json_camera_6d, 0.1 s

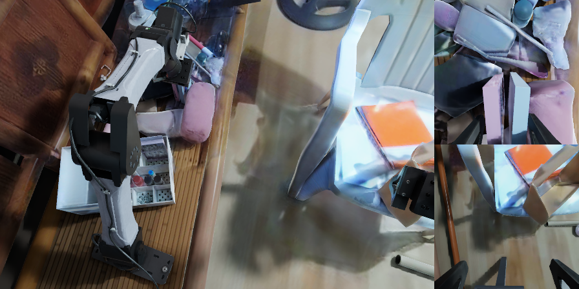R 356 82 509, 14 -5 99, 94 31 -12, 92. L -111 -190 843, 8 7 99, 97 21 -10, 51. Camera 803, 0 -39 -92
{"right": {"position": [0.356, 0.082, 0.509], "rotation": [0.302, -0.949, -0.087, 0.944, 0.310, -0.115], "gripper": 0.092}, "left": {"position": [-0.111, -0.190, 0.843], "rotation": [0.218, -0.975, 0.054, 0.972, 0.212, -0.097], "gripper": 0.051}}

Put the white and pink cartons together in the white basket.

{"right": {"position": [0.356, 0.082, 0.509], "rotation": [0.302, -0.949, -0.087, 0.944, 0.310, -0.115], "gripper": 0.092}, "left": {"position": [-0.111, -0.195, 0.842], "rotation": [0.217, -0.976, 0.026, 0.972, 0.214, -0.093], "gripper": 0.052}}
